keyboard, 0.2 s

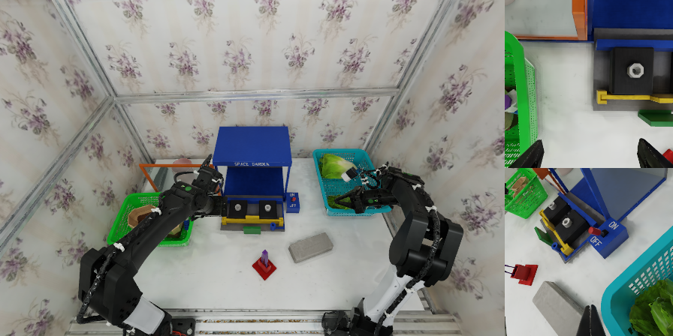R 300 693 434, -78 57 27, 56 42 71, 0. L -167 687 406, 1 92 39, 100 -1 -2, 82. Camera 860, -2 75 66, 100 3 0

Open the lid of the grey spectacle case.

L> d26 f4 s2 i1 e5 l1 z2
